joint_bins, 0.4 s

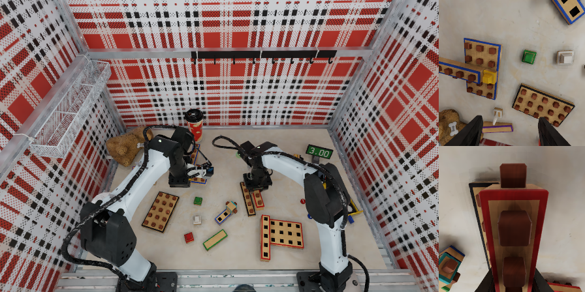R joints 33 121 95 -67 0 25, 328 -91 65, -4 -1 -100, 14 -99 1, 31. L joints -21 92 85 -70 -1 71, 314 183 190, 22 -8 -97, -97 3 -22, 59. Camera -122 57 899, 64 0 -77, -1 -100 -1

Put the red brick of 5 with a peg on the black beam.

128 129 121 137 128 128 47 128 128 128 128 128 128 164
